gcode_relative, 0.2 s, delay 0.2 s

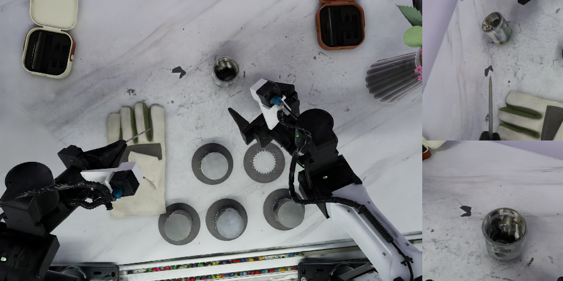R 396 -83 110, 66 60 -46, 65 -76 -5, 85. L 296 163 193, 62 -57 -55, -78 -34 -53, 2. Camera 274 12 865, 5 -2 -100, -1 -100 2

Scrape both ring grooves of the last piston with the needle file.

T1 G91 G1 X0.7 Y-0.6 Z-0.3 A-0.1 B-0.1 C-0.1 S85.5
T2 G91 G1 X0.0 Y0.0 Z0.0 A0.0 B0.0 C0.0 S0.0
